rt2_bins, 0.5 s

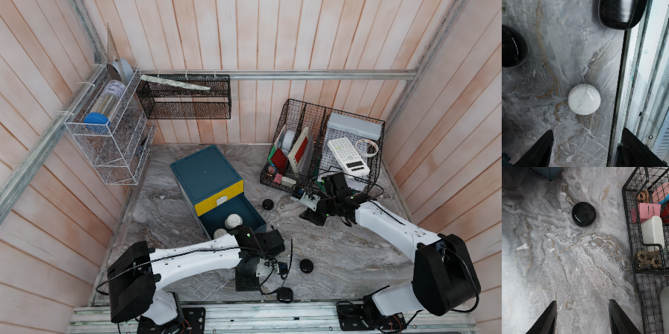R 322 -134 102, 37 46 -81, 88 -46 14, 50. L 102 73 86, -1 -1 -100, -100 2 1, 66. Camera -111 66 888, 63 -1 -78, -2 -100 0

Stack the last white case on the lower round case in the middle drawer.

0 128 128 128 128 128 128 127 128 132 120 131 130 127 80
